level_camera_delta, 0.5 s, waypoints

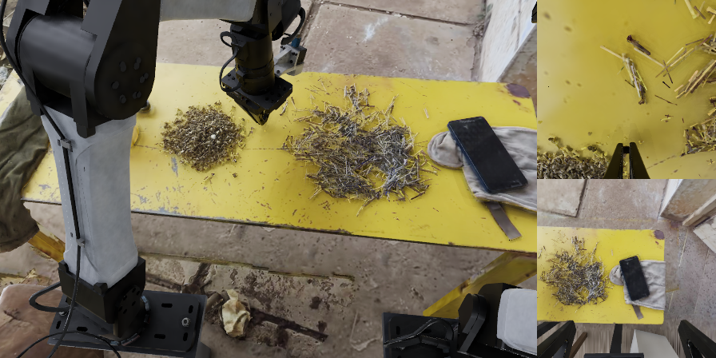R 302 245 323, 5 88 48, 99 1 -11, 95. L -40 528 443, 0 100 1, 76 1 -65, 8. Camera 551, -4 86 51, 100 5 0

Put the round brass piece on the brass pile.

R500500500 L431472475499500500497
